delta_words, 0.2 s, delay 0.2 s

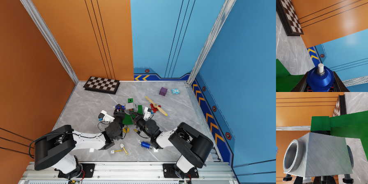R -51 643 355, -68 3 73, 1 100 -3, 10. L -134 607 378, -8 -1 100, 35 -94 2, 39. Camera 796, -1 77 64, 100 1 0

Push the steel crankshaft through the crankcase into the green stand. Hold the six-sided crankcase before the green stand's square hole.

R right 2 away 8 cw 1 close 10 L right 2 near 1 cw 1 close 39
